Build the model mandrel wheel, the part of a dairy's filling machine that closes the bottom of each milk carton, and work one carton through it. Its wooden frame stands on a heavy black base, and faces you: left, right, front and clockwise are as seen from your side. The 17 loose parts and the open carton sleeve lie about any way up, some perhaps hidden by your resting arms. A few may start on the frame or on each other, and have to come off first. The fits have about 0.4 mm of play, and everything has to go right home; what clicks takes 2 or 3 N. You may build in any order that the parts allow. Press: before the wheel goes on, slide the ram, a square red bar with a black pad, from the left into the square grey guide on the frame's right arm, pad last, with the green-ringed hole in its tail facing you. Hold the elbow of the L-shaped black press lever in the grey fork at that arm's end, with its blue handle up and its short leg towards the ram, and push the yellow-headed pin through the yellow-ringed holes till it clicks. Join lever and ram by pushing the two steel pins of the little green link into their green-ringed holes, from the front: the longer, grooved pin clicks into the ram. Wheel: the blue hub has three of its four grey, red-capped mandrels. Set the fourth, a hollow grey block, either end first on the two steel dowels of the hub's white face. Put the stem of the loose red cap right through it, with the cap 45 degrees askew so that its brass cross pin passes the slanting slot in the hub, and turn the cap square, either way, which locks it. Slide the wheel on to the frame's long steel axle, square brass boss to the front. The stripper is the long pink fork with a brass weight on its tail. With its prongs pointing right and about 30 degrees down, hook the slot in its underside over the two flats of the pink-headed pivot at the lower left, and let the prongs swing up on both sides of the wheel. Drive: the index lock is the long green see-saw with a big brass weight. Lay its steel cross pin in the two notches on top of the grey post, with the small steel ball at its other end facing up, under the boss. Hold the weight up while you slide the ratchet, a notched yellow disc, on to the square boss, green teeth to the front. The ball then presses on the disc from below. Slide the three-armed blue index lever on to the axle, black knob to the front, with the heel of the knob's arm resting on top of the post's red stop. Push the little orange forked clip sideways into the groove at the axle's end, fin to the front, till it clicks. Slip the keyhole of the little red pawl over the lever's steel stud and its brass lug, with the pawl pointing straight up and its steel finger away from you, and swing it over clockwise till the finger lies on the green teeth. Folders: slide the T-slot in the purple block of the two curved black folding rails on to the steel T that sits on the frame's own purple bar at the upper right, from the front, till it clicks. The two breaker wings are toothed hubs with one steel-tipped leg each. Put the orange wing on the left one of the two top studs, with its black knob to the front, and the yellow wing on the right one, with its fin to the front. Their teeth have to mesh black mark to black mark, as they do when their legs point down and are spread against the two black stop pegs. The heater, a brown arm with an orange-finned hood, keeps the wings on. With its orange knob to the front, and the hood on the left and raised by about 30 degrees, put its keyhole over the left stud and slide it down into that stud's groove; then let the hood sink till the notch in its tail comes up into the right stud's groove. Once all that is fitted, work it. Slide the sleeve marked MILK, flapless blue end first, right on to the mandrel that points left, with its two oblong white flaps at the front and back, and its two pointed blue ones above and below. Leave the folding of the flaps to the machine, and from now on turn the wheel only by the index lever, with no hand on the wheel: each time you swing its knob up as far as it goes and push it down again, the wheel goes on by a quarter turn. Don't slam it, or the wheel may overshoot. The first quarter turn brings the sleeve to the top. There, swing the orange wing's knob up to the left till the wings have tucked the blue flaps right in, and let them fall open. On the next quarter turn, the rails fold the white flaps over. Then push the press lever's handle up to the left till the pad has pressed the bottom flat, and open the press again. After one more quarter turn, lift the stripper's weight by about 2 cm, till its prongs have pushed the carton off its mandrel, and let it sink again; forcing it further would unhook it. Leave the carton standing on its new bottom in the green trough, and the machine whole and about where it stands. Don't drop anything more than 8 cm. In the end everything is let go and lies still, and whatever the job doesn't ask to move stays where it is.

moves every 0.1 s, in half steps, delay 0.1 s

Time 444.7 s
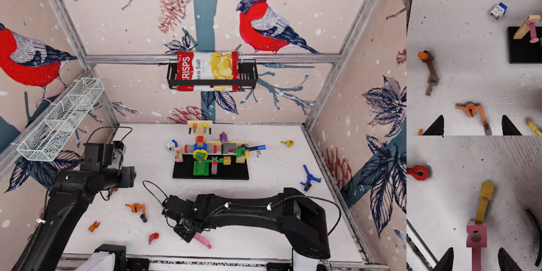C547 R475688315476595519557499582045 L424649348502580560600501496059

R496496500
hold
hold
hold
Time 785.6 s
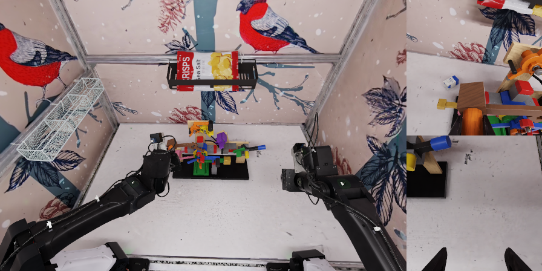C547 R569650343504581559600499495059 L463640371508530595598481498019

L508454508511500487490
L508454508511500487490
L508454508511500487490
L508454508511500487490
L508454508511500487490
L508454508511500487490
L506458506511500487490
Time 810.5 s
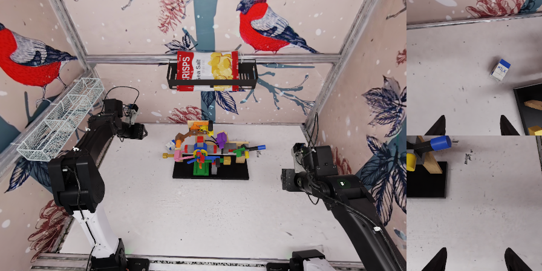C547 R569650343504581559600499495059 L422660411523580555596491473055

L614620540491586526500
L620622532495574522500
L608618526497560518500
L565598517495538512500
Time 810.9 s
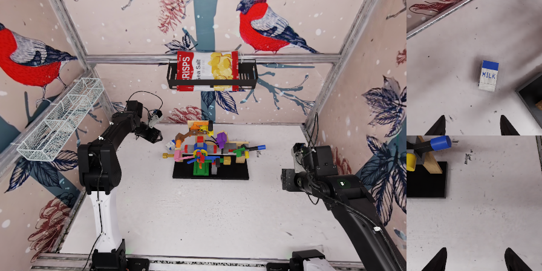C547 R569650343504581559600499495059 L439676419532585542578501438055

L533576514494520506500
L508550508496510502500
L496534502
L494528498
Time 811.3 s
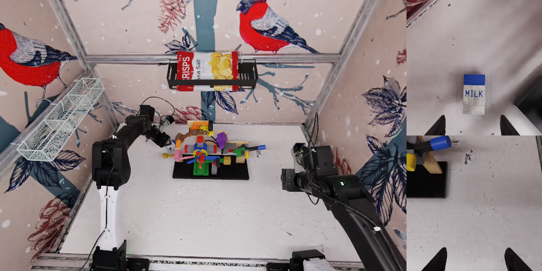C547 R569650343504581559600499495059 L446684421534586538570504428055

L496528496494500500500
L496530494492500500500
L496530494492500500500
L494530494492500500500
L492530494492500500500
L492530494492500500500
L494530494492498500500
L494530494492498500500
L494530494492498500500
L492530494492498500500
L492530492492498500500
L492530492492498500500
L492530492490498501500
L492532492490498501500
L492532492490498501500
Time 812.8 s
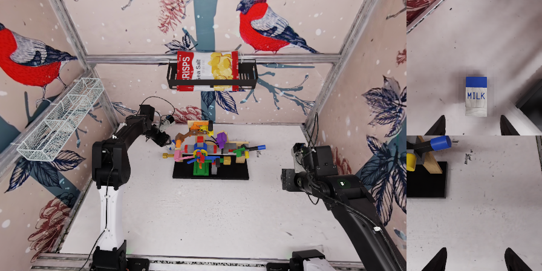C547 R569650343504581559600499495059 L446684422534586539569505428055

L492532492490498501500
L491532490490498501500
L491532490490498501500
L493530490490498501500
L495530490490500501500
L495530490490500501500
L493530490490498501500
L493528490490498501500
L495528490492500500500
L495528490492500500500
L495528490490500501500
L495528490490498501500
L495528490492500500500
L495528490490500501500
L493528490490498501500
L495528490492500500500
L495528488492500500500
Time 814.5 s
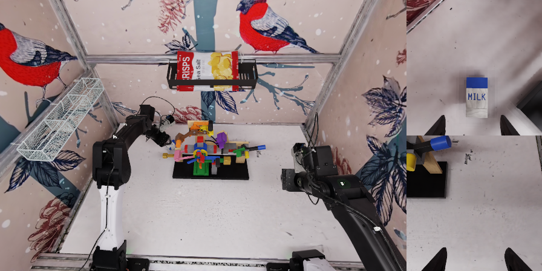C547 R569650343504581559600499495059 L446684422534586539569505428055

L495528488490500501500
L495528488490500501500
L495528488490500501500
L495528488492500500500
L495528488490500501500
L495526488492500500500
L495526490492500500500
L495524490492500500500
L495524490492500500500
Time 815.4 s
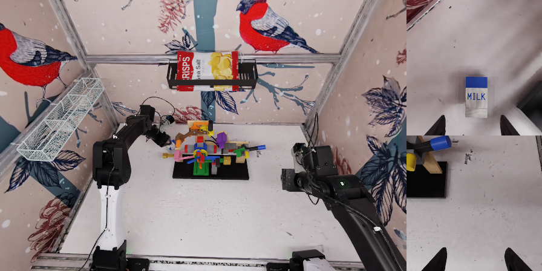C547 R569650343504581559600499495059 L446685422534586538569504428056

L495524490492500500500
L495522490492500500500
L495522490492500498500
L496518492494498498500
L496512494
L496512494
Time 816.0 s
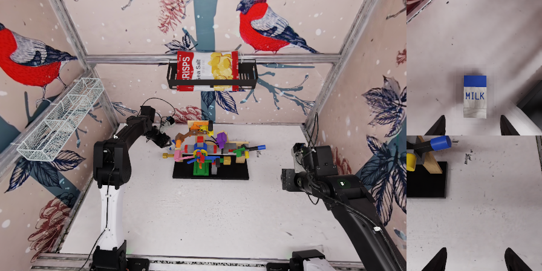C547 R569650343504581559600499495059 L446686421534587537569503428056

L496512494
L496512494
L496512494
L496512494
L498512494
L500510494
L502506498
hold
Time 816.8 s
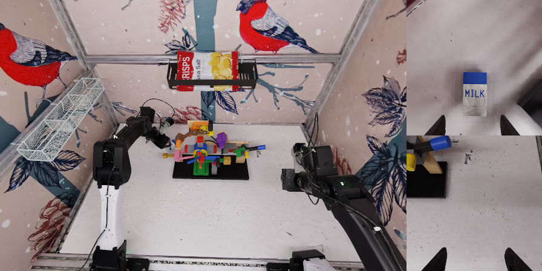C547 R569650343504581559600499495059 L445688421534587536569503428056

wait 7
L502506500498502500500
L504512502
L504516504498504502500
L506514506
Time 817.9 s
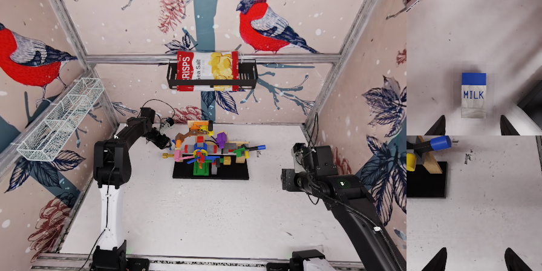C547 R569650343504581559600499495059 L445689421535587535570501428056

L506502506
L504492508
L502486508
L502486508
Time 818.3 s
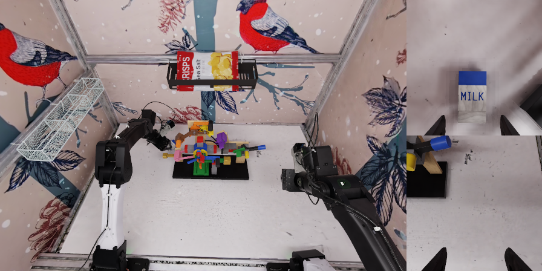C547 R569650343504581559600499495059 L445692420534588533570500428056

L502486508
L502486508
L502486508
L502486508
L504486508
L504486508
L502488506
L500488506
L500488506
L502488506
L502488506
L502488506
L500488506
L500488506
L500490504
L500492504
